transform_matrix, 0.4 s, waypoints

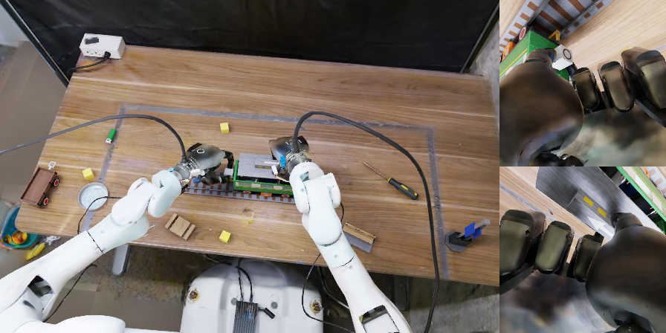R 514 -24 165, 9 34 -94, -100 0 -9, 18, tips 37 -143 241, 38 -171 241, 32 -137 144, 51 -142 133, 63 -144 118. L 511 105 92, 6 -38 -92, 100 -2 7, 17, tips -39 152 232, -40 178 233, -17 148 143, 1 156 132, 19 161 122. Camera 32 1 1135, 43 4 -90, 9 -100 0
right matrix: 0.029 -0.996 0.088 0.514 -0.940 0.002 0.340 -0.024 -0.339 -0.093 -0.936 0.165; gripper: 0.018; thumb: 0.037 -0.143 0.241; index: 0.038 -0.171 0.241; middle: 0.032 -0.137 0.144; ring: 0.051 -0.142 0.133; little: 0.063 -0.144 0.118
left matrix: 0.044 0.997 0.060 0.511 0.924 -0.018 -0.382 0.105 -0.380 0.073 -0.922 0.092; gripper: 0.017; thumb: -0.039 0.152 0.232; index: -0.040 0.178 0.233; middle: -0.017 0.148 0.143; ring: 0.001 0.156 0.132; little: 0.019 0.161 0.122

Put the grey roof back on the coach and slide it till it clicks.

right matrix: 0.030 -0.996 0.083 0.509 -0.940 0.000 0.342 -0.023 -0.341 -0.089 -0.936 0.154; gripper: 0.000
left matrix: 0.044 0.997 0.059 0.510 0.924 -0.018 -0.381 0.105 -0.379 0.071 -0.923 0.091; gripper: 0.011
